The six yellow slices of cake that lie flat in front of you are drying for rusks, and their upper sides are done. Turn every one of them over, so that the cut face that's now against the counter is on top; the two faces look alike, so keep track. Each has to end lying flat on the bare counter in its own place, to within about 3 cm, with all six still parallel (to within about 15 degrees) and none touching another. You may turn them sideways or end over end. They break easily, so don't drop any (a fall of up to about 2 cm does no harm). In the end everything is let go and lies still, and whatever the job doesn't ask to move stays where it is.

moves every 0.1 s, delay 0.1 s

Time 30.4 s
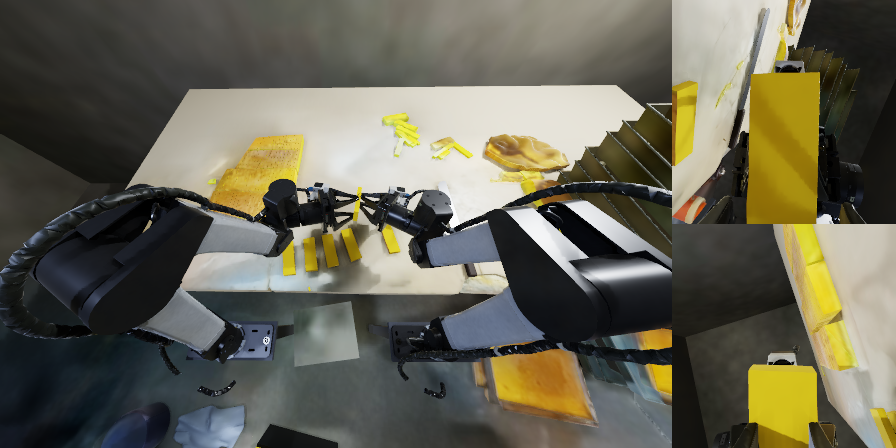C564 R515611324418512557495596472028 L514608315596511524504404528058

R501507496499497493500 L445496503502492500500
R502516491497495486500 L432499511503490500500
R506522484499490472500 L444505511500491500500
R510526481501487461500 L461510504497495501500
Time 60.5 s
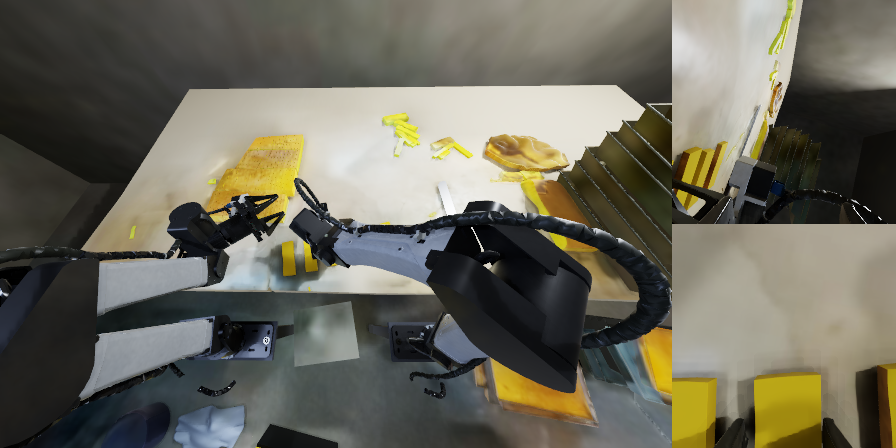C564 R493642303491590543598500520047 L463608316576511564492404527058

R506475496499500499500
R501463492499502500500
R495454488501504502500
R483467475501505503500
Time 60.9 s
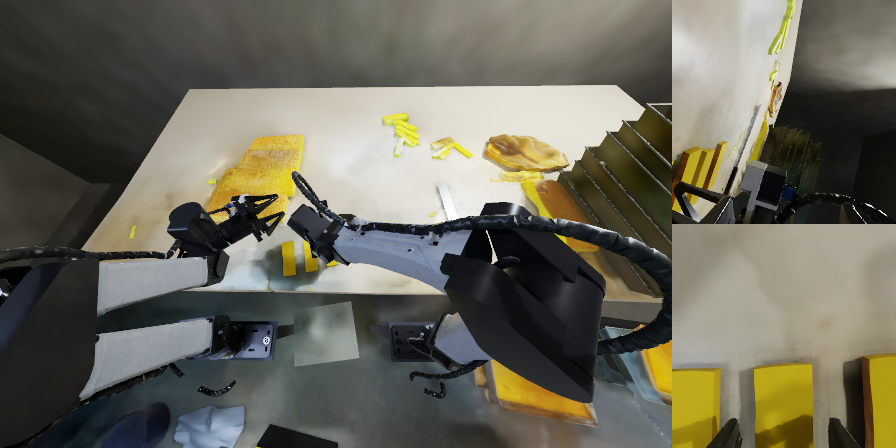C564 R493637303492590542598500520051 L463607316576511564492404527058

R477484463500505501500
R475505459498505500500
R476516464498506500500
R487522478499505498500
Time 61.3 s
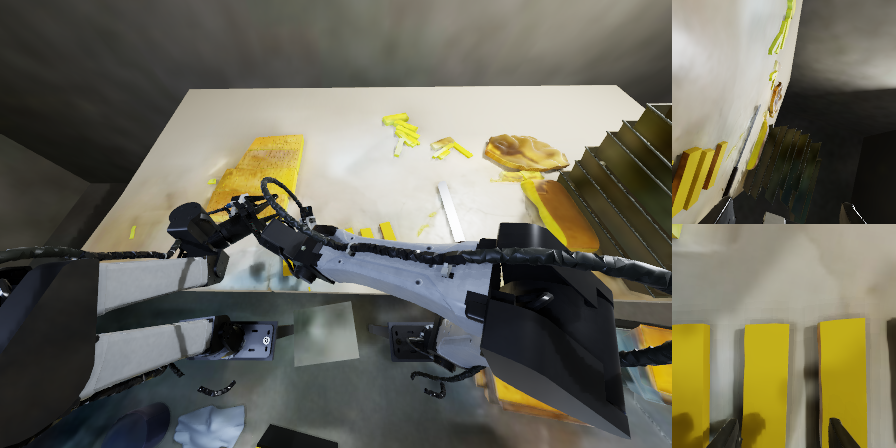C564 R483631292489590543598502519051 L463607316576511564492404527058

R497520488499504497500
R502509498501503498500
R502503502
R501501502
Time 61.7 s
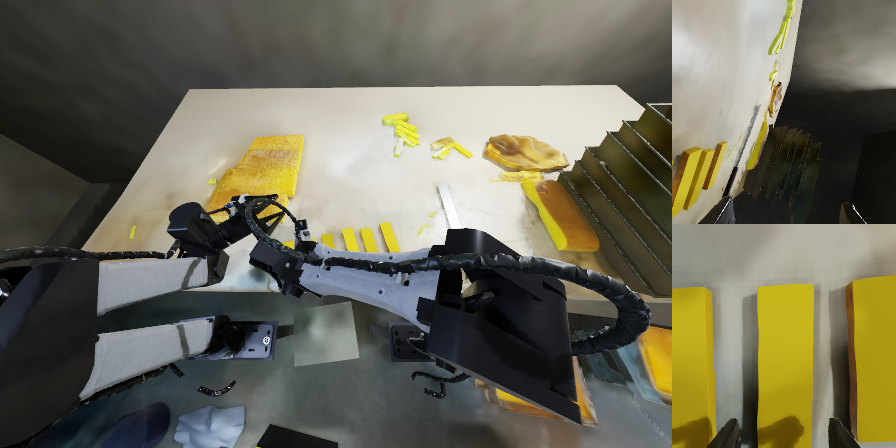C564 R481637287493591541599500517051 L463607316576511564492404527058

hold
hold
hold
hold
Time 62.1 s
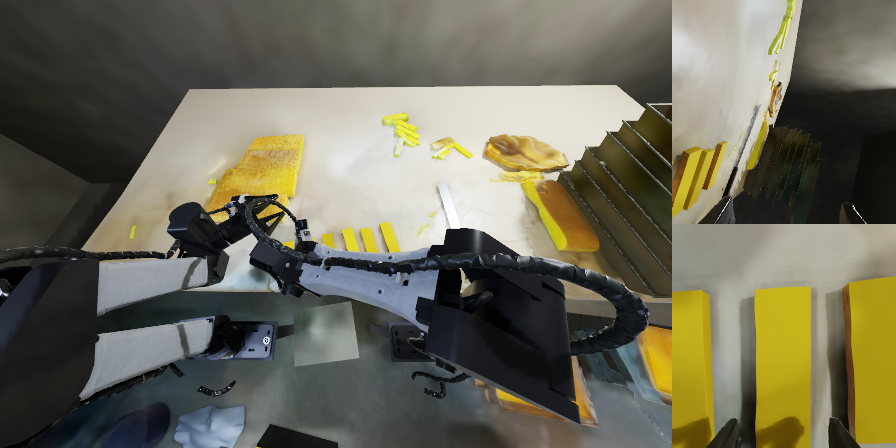C564 R481637287494591542599499516051 L463607316576511564492404527059

hold
hold
hold
hold
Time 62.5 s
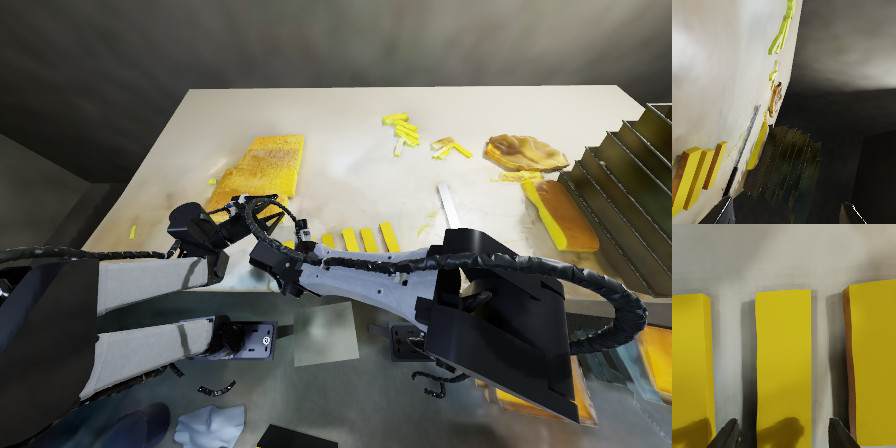C564 R480637288494590543599499516051 L463607316576511564492404527059

R498508505500500502500
R495515512501501503500
R497519513
R501520511500499501500
R505513506499499499500
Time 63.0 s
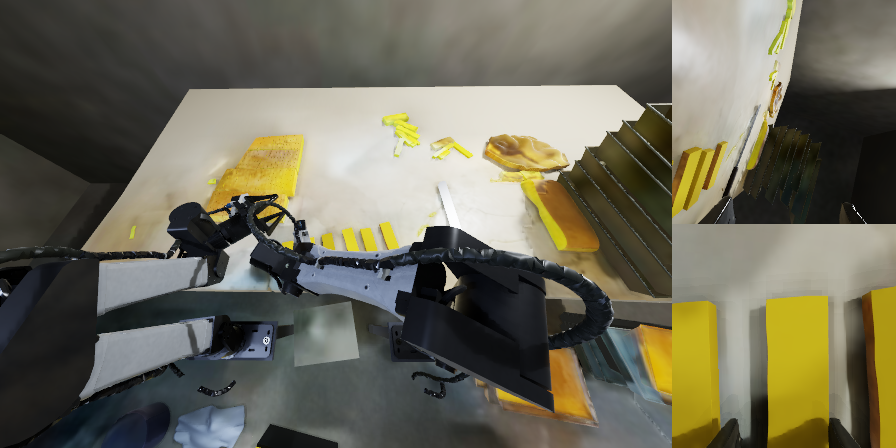C564 R478640289492590544599502516051 L463607316576511564492404527059

R506508502498500498500
R505504500
R505503500
R505502500
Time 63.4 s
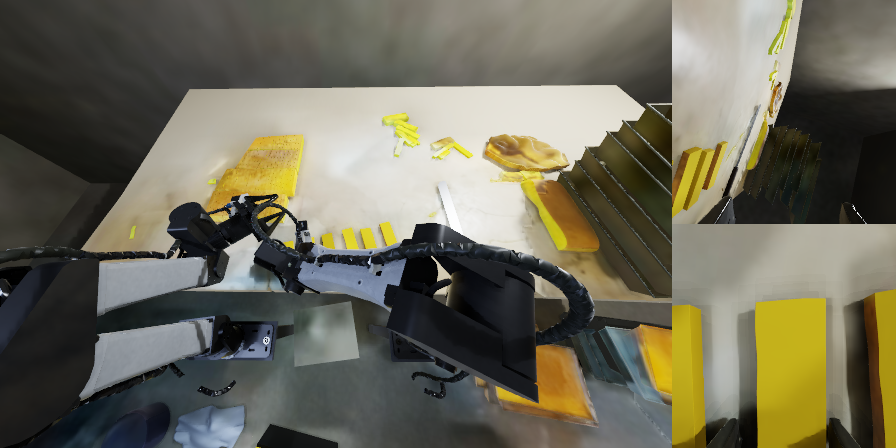C564 R479643290492590544599501515051 L463607316576511564492404527059

R505502500
R505502500
R505502500
R505502500
R504502500
R502501499
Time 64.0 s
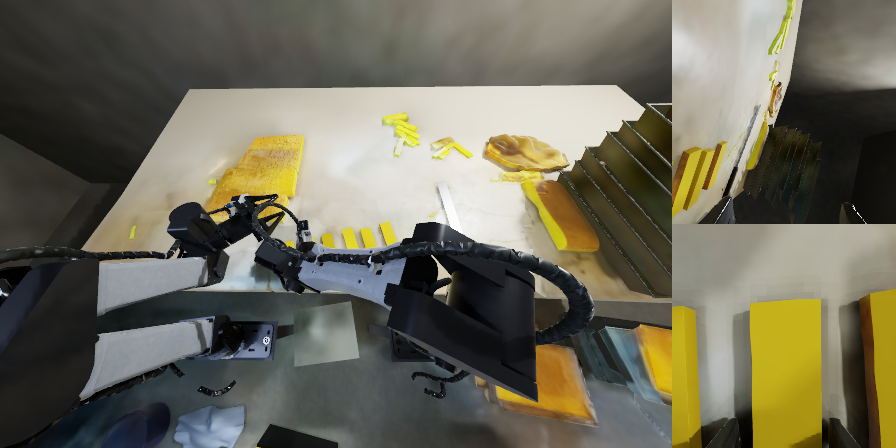C564 R480643290493590543599500515051 L463607316576511564492404527059

R502501499
R502501499
R502501500
hold
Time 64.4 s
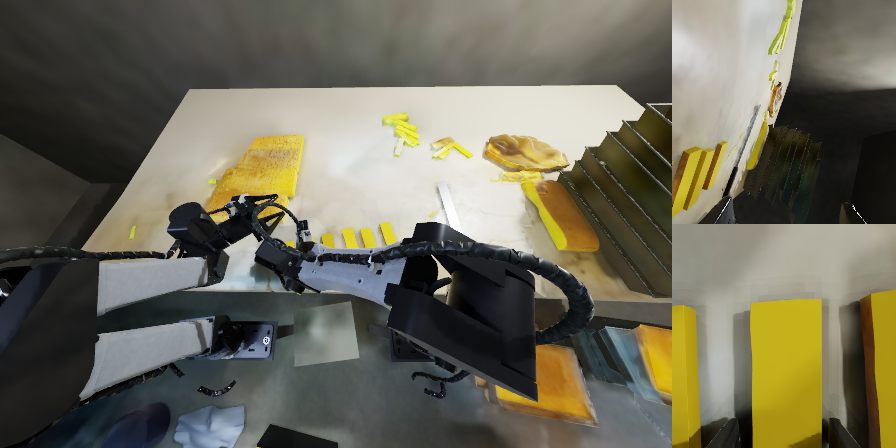C564 R480643290493590543599500515051 L463607316576511564492404527059

hold
hold
hold
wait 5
R501501500500500500471
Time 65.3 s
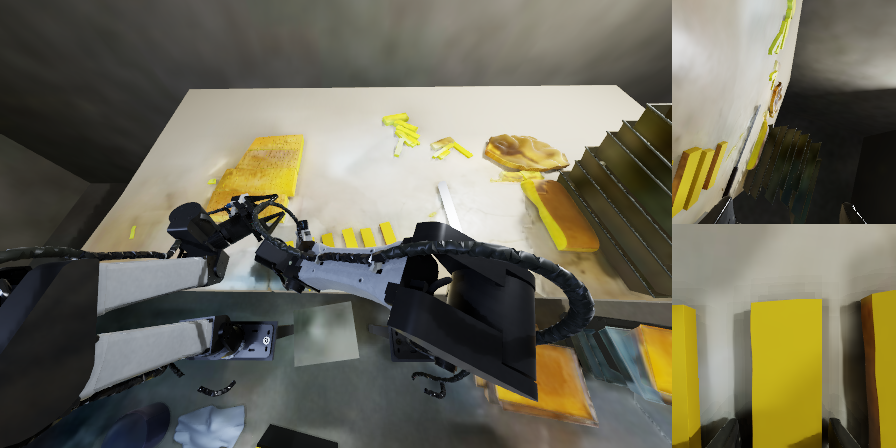C564 R480643290493590543599500516051 L463607316576511564492404527059

R501501500500500500471
R501501499500500500483
R501501498500500499494
R501501498500500499494
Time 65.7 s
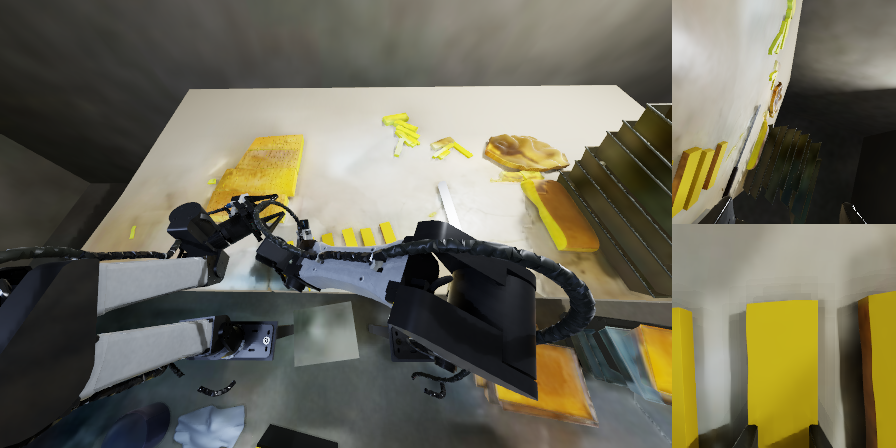C564 R480643291493590542599500515028 L463607316576511564492404527059

R501501498500500499494
R504486498499499498504
R508470497498499497500
R505456503496499504500
R498443509494499513500
R488434524494501532500
R480431532494502547500
